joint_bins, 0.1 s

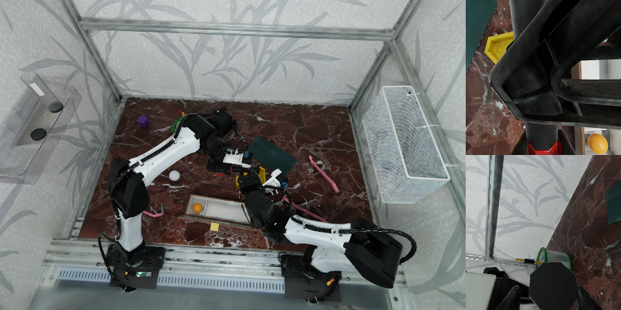R joints 63 71 26 33 49 82, 267 -73 197, 96 21 -16, -8 -33 -94, 46. L joints -40 111 104 -71 19 58, 281 -6 168, -6 -37 -93, -99 17 0, 23. Camera -139 -43 972, 51 3 -86, 6 -100 0

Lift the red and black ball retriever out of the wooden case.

128 128 128 128 128 128 117 128 128 128 128 128 128 0
